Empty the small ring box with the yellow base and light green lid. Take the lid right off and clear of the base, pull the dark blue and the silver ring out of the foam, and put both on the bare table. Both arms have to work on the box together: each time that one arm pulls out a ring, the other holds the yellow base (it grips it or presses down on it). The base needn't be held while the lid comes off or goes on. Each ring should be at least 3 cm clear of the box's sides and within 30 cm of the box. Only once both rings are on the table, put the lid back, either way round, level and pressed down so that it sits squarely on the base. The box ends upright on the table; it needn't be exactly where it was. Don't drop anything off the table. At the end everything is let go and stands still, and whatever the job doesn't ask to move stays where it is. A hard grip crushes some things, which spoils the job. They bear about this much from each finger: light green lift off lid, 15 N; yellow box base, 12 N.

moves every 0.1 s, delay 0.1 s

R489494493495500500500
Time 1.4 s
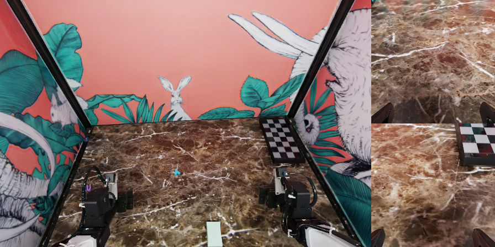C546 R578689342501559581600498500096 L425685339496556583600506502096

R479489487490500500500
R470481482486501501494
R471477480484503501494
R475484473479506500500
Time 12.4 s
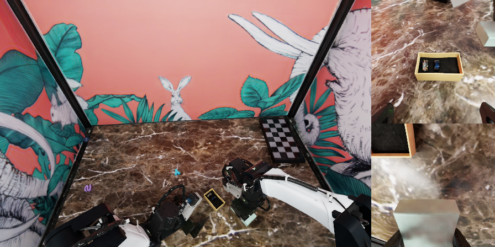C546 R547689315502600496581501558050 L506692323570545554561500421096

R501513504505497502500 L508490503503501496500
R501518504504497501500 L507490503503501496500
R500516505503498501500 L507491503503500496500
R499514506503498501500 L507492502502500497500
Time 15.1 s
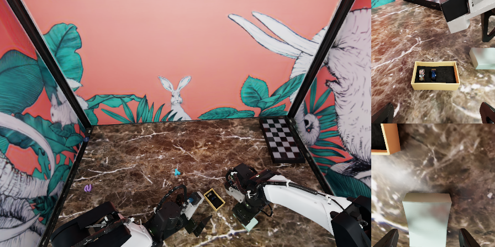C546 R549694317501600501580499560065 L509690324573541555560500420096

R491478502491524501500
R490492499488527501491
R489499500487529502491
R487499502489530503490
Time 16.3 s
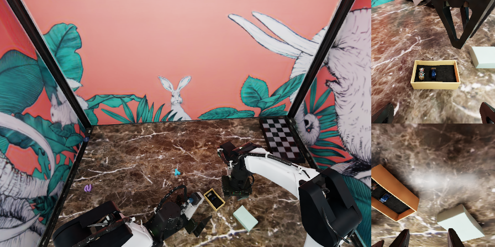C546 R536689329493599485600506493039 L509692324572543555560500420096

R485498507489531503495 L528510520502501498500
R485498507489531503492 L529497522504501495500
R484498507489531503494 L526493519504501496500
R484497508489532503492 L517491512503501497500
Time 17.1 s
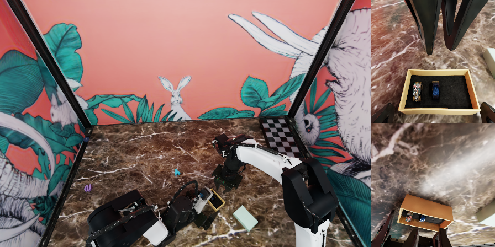C546 R527690337480596480582505443019 L517698331572543555561500420096

R492497501492517502500 L505495503
R493497501493515502495 L504496502
R492497503494515502495 L503497502
R491497504493516502500
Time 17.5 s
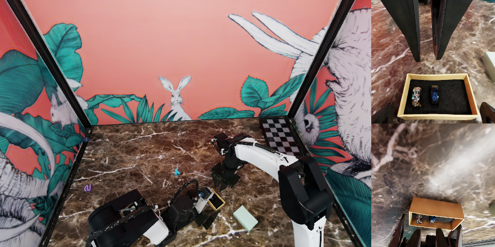C546 R525690338476595479572503431014 L518697331573542554560499420096

R491498505493516502500
R492498504494514502500
R495498502495510502500
R497497500496507502500
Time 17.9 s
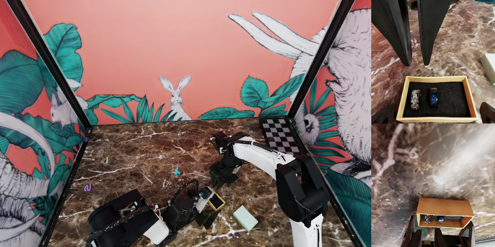C546 R523690340474594478564500424012 L519697331573541554560499420096

R497497500497505502500 L499501500500500501478
R497497500497505502500 L499501500500500501478
R498497500497504502500 L500501500500500501488
R498498500498503502500
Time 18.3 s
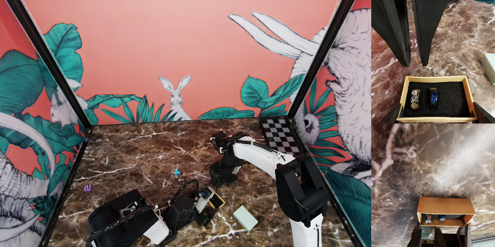C546 R522690340473594478562500422012 L519697331573541554559500420075

hold
R500500498
R500500498
R501500498
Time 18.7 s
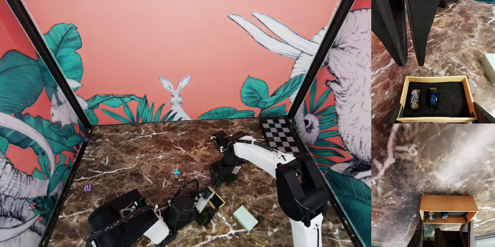C546 R522689340471593478560500420012 L519697332573541554559500420075

R501501498
R501501498
R501501498
R501501498
R501501498
R501501498
R501501498
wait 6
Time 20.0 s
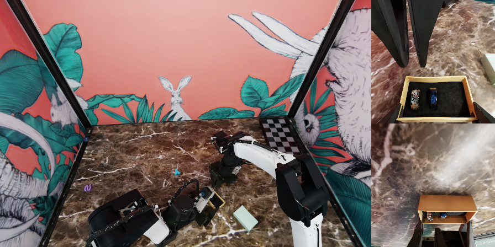C546 R522690340471593477560499420012 L519697332573541554559500420075

hold
R498501499
R496503498
R495504497500501500500
R494504498
R492504499
R490504500502501501500
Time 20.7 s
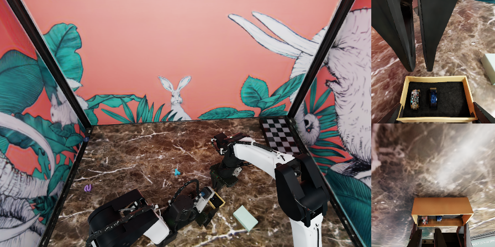C546 R522691338472593475559497420012 L519697332573541554559500420075

R489504500503502501500
R489503500503502501500
R490504501503502502500
R490503503504501502500
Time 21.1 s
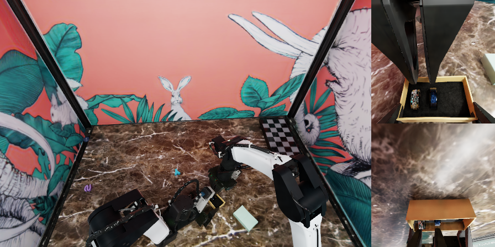C546 R521694336472593475559496419012 L519697332573541554559500420075

R491504503504501502500
R491502504504501502500
R491502504503501502500
R491503504503501502500
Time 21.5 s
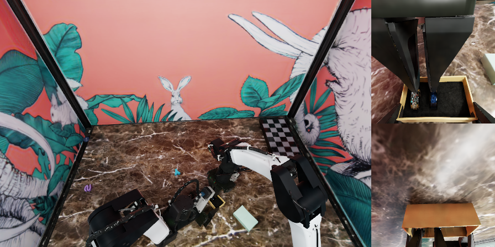C546 R520696336472593475558496419012 L519697332573541554559500420075

R491506504503500502500
R491507503503500502500
R500500500500500500500
hold
R500499500
hold
R497494503502500501500
R494488506503499501500
R498483509503499501500
R501479511503500502500
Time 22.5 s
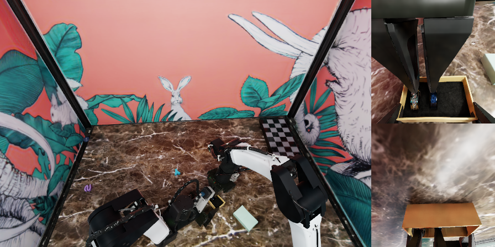C546 R520695336472593475558496418012 L519697332573542554559500420075

R501482510503500502500
R501487507503499501500
R500489506503499501500
R498489507504499502500
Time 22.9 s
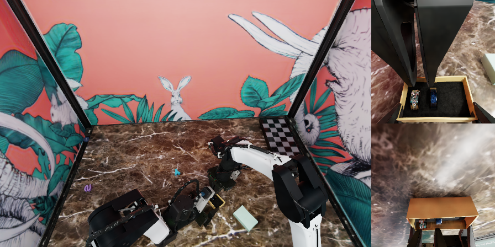C546 R520693336472593475558495418012 L519697332573542554559500420075

R498489508504499502500
R498489508504499502500
R498490507504499502500
R499492505503500501500
